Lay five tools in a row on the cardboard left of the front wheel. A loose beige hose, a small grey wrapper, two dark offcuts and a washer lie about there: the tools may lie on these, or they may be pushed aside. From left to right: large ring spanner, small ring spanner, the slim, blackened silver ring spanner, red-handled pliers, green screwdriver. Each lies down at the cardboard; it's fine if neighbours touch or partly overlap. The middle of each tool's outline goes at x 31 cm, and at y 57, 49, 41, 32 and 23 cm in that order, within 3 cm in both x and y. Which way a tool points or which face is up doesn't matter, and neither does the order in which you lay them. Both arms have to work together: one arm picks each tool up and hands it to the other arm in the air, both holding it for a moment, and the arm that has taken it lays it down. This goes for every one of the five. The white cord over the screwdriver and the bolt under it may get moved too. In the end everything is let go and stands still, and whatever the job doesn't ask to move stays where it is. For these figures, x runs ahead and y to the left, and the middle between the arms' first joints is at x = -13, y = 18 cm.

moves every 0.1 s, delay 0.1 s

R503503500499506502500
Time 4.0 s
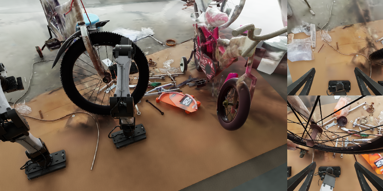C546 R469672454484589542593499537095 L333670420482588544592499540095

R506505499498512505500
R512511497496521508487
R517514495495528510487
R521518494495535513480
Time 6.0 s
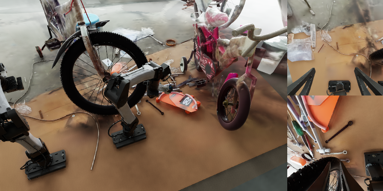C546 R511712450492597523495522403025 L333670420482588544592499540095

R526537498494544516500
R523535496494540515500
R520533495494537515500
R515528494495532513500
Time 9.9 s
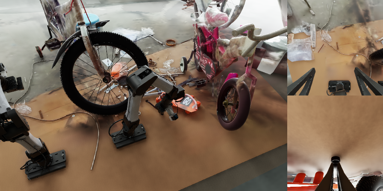C546 R525745446480596520426498433009 L333670420482588544592499540095

R502501501500500499492
R502501501500500499492
R502501501
R502501501
R502501501
R502501501
R502501501
R495491488496495499492
R489481476492490500492
R483464459488482496492 L500501500501501500500
R479448446485475493492 L501503501502503501500
R466438442485471490492 L505514495502506502500
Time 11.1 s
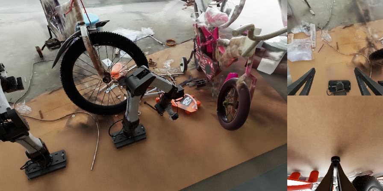C546 R524741441481597513432497427009 L333671420482588543592499539095

R452438441484470489492 L510521489503508502500
R430450458487471492492 L528527487504514503495
R415461474491473495492 L542528490506519503495
R411472487497474498492 L557527498509525502475
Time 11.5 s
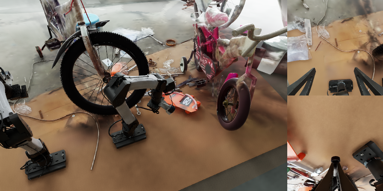C546 R511723430497600502455500410009 L338681416486589543595500532092

R416478491501478499492 L565525505510529502477
R426483491503481500492 L567522509512532501463
R434486491505484502492 L568522510513532500475
R442489489506486504492 L568521509514532499480
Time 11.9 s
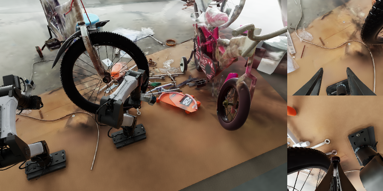C546 R485716432500600508492508401009 L360693414500586550600500500051

R446490489508487505492 L570520508515532498493
R446494488508487508492 L570518506515532496500
R445496488509486510492 L570517506516532495500
R433505488506482514492 L569517502515531495500
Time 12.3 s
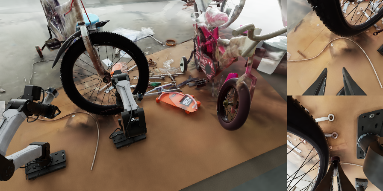C546 R465714429492599515520516403009 L383703413523581554592501460038

R420512490503477517492 L569517498515530494500
R422520488494477514492 L559515495513526494500
R426525486487478512492 L549512494511521495500
R439519486485483509492 L535508496508514496500
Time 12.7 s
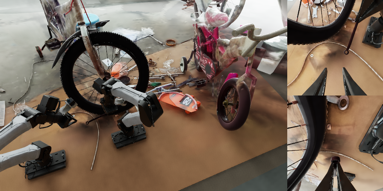C546 R444721423480598506548515413009 L404714408544576547571502430038

R449511485485485509492 L525507496506510498500
R463502488489488509492 L514503499504505499500
R473495492493491508492 L506501501502501499500
R481490496497494507492 L502497504
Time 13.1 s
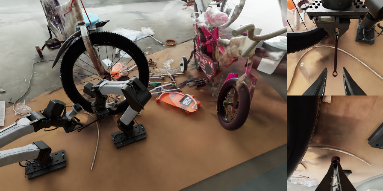C546 R432730419481597487558500418009 L411718404551575543561504421038

R486487498499495506492 L501497504
R490487500500497505492 L501497504
R492487500501497505492 L501498503
R493488500501497504492 L501498503
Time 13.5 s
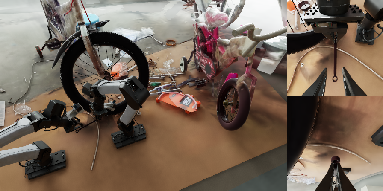C546 R430730418479597484560500420009 L412718405551574544562504421038

R493488500501498504492 L501498503
R494490499501498504492 L501498502
R498493498
R501496498
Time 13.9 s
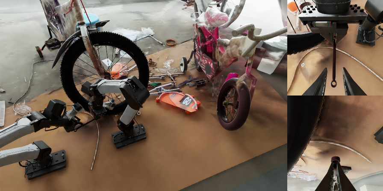C546 R428728419476596485561503421009 L412717406551573545563504422038

R502498499
hold
hold
hold
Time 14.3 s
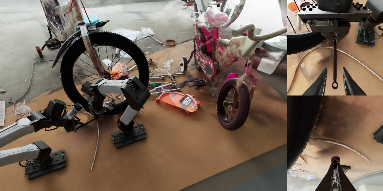C546 R428727418476596484562503421009 L412717406551573545563504422038

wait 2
L505501507503500498500
L510502515506499496500
L512513514505499497500
L512523510503500499500
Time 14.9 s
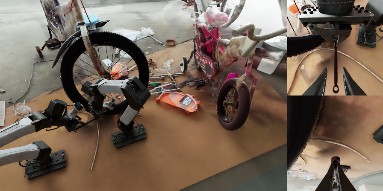C546 R428727418476596484562503421009 L413718407552572546563505422038

L508523505500500500500
L505519503499500500500
L502509503500499500487
L501505501500499500487
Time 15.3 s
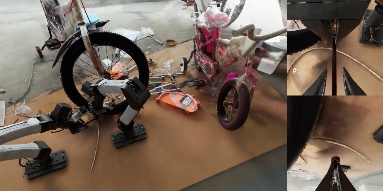C546 R428727418476596484562503421009 L415727408550574544562504422035

L500501500501500499478
L499502500500500500484
L498502499500500500487
L499502499
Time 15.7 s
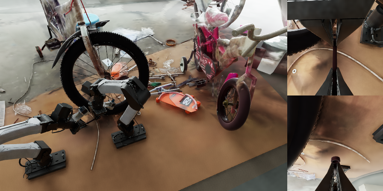C546 R428727418476596484562503422009 L416727409550574545562505422010

L499502499500500500491
L499502499500500500491
L498503499500500500492
L498502499
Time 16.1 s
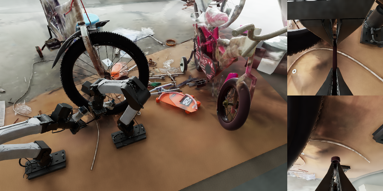C546 R428727418476596484562503422009 L416727409551574545562505422010

R499500500500500500514 L499502498
R500500500500500500513 L499502497
R509497503502503498517 L499502497
R518494506504505495506
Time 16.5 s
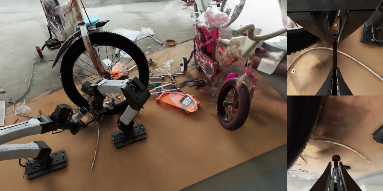C546 R428727418476596485562503422022 L415728408550574545562505422010

R533483507507512494500 L493501499498498501492
R547474509509518492500 L485505496496496503492
R554466510509526495500 L468508496494491505492
R557462510507530498500 L453510496492486506492
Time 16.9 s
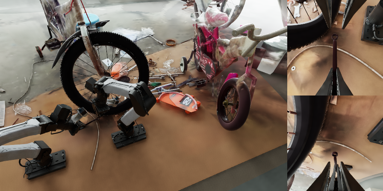C546 R434719421472596496553512416026 L413729407548576544564504423010

R555476514502534498500 L438507506495477505492
R552490518498536498500 L431503514498473505492
R550508521493538497509 L427495533503468503492
R547515523491536498509 L427487550507466502492
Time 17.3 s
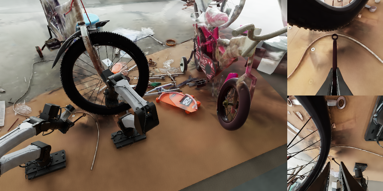C546 R450709429470594516513521403028 L392729412530577556584506446010

R547521521490535499511 L429486560509468501492
R547528519489533500507 L432479569512470500492
R549534515488533502505 L431475575515472500492
R551535514490533503500 L429473577517473500492
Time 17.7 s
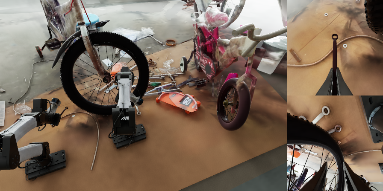C546 R467713437479596520467512406040 L369731426506579561598507481009

R548535511493532505500 L426478575517472500492
R545536509495530505500 L424481573517472500492
R536535508497525506500 L429493565516473500492
R529534510498521507500 L433502557514475500492
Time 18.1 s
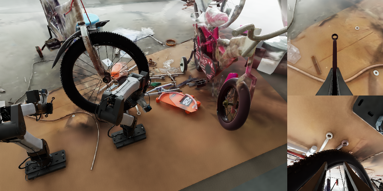C546 R484723441483596520432503427041 L348731445490575566599506509009

R518529507497515507500 L449514543510478499492
R510525504496511507500 L460520533508481498492
R503516499496507505500 L474519522506486498492
R498512495496504504500 L482517514504489499492
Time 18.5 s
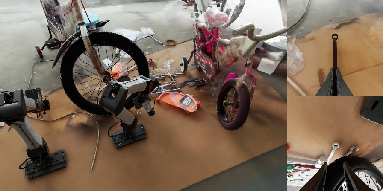C546 R491730444480596520421497438041 L335741455479574564596502528009

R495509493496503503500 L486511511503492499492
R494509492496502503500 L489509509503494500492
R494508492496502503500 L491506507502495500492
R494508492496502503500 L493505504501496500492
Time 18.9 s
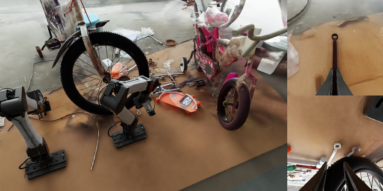C546 R492731444480596520420497440041 L333745457477573564594500534009

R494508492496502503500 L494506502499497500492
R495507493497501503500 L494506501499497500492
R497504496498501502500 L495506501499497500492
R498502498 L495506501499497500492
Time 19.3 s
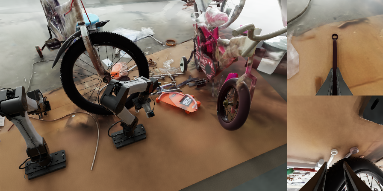C546 R490732443479596519420494441041 L333745458476572565594500535009

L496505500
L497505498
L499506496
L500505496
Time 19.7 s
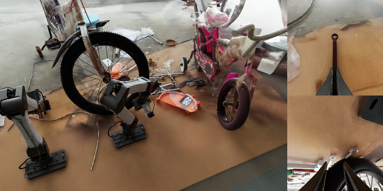C546 R490733443478596518419493441041 L331745459475571565593500536009

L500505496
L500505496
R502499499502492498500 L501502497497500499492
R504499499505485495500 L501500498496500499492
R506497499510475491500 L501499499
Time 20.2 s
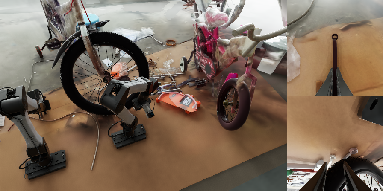C546 R490733442478596518420493440041 L331745459475572565593500537009

R508495500514467488500 L501498499499500499492
R511492502518461485500 L501498499500500500514
R512491504520457482500 L501498499500500500507
R512491505521455480500 L501498499500500500513
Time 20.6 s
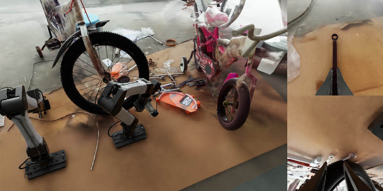C546 R493732441481595524439508421041 L331745459475573563593500537015

R511491505522454479500 L501498499500500500506
R510491507522453478500 L502498499500501500505
R510491508522453477500 L502498499
R508492509523452475500 L502498499
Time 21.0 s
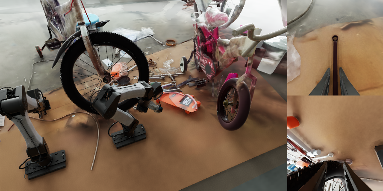C546 R496730441485592535475531408041 L331745459475573563593500537024

R508491510523453474500 L502498499
R507491511524453473500 L502499499
R506491512524453472500 L502499499
R505492512524454471500 L501499499
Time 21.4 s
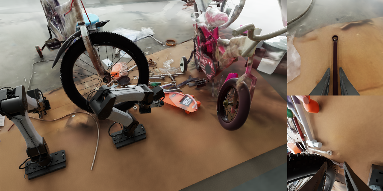C546 R497730441486587546518548414041 L331745459475573563593500537024

R504491512524454470500
R504491512525455469500
R503491512525455469500
R501494512525456469500
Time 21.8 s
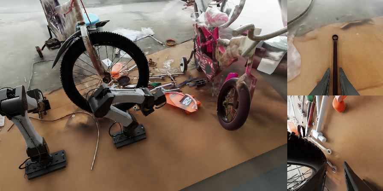C546 R498729442485581557558554439041 L331745459475574563593500537024

R500494512525456468500
R498496512526457468500
R498496512527458467500
R496497512527459467500
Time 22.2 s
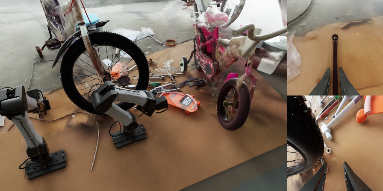C546 R497730444479573565586545477041 L331745458475574563593500537024

R495497512528460466500
R493498512529461466500
R491499512529462467500
R490500512527465470500
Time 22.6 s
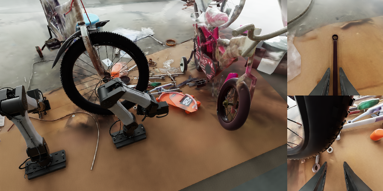C546 R494732445471564571596523519041 L331745458475574563593500537024

R490501511525469473500
R491500510522474478500
R490500509520478482500
R492499508516483487500
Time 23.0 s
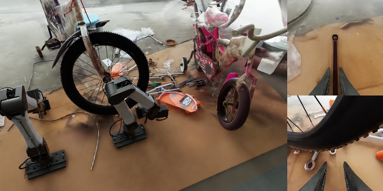C546 R491734447463558573588498547041 L331745458475574563593500537024

R493498506512488491500
R496496505509492495500
R497495505507495497500
R498495505506497498500
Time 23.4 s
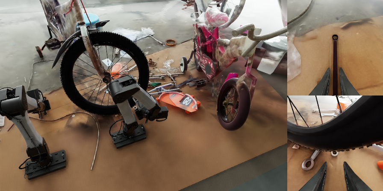C546 R489735447459555572582488556041 L331745458475574563593500537024

R499494505505498498500
R499494504505499499500
R499494504505499499500
R499495503504499500500
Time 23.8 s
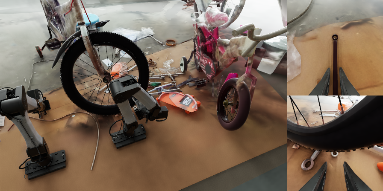C546 R489735448458554573581486557041 L331745458475574563593500537024

R499496502
R499497501
hold
hold
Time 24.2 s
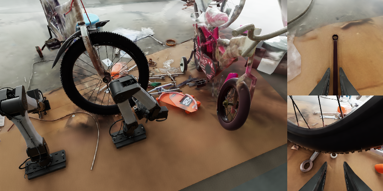C546 R488734448458552574580483557041 L331745458475574563593500537024

hold
hold
hold
hold
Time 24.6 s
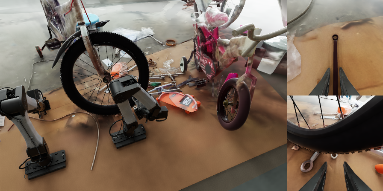C546 R488734448458552574581484557041 L331745458475574563593500537024

hold
hold
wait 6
R507505507501503497500
R513509513502505495500
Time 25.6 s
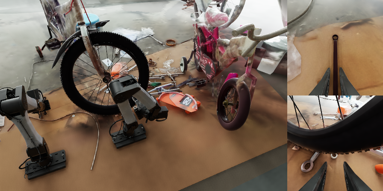C546 R488734449458552574581484557041 L331745458475573563593500537024

R509512519503505495500
R501514521503504496500
R496515518503503498500
R496515514502503499500
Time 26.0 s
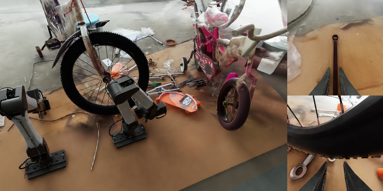C546 R487738453460553574580481557041 L331745459475573563593500537024

R498514509501503501500
R495513505500502503500
R497509503500502503500
R497505501
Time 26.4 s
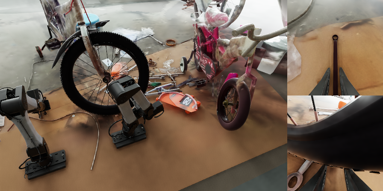C546 R485741455459553574580483557041 L331745459475573563593500537024

R499503501
R499502500
R499502500500500501484
R499502500500500500484
